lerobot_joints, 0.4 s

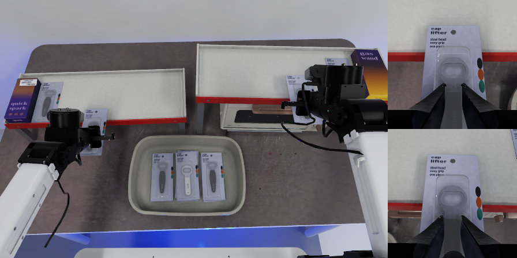R joints 0 85 93 -54 0 1, 407 -303 286, 66 -1 -75, -2 -100 0, 18. L joints -4 80 62 -32 -4 -5, 376 288 173, 64 3 -77, 4 -100 0, 18. Camera 1 -6 873, 48 -1 -88, -1 -100 0
{"right_j1.pos": 0.5, "right_j2.pos": 85.4, "right_j3.pos": 93.2, "right_j4.pos": -54.2, "right_j5.pos": 0.4, "right_j6.pos": 1.4, "right_grip.pos": 21, "left_j1.pos": -3.9, "left_j2.pos": 80.1, "left_j3.pos": 61.5, "left_j4.pos": -32.2, "left_j5.pos": -4.0, "left_j6.pos": -4.8, "left_grip.pos": 20}

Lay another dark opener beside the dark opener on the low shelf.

{"right_j1.pos": -3.9, "right_j2.pos": 92.9, "right_j3.pos": 100.8, "right_j4.pos": -53.8, "right_j5.pos": -3.2, "right_j6.pos": -2.0, "right_grip.pos": 0, "left_j1.pos": 3.1, "left_j2.pos": 89.5, "left_j3.pos": 70.3, "left_j4.pos": -30.2, "left_j5.pos": 1.4, "left_j6.pos": 1.5, "left_grip.pos": 0}
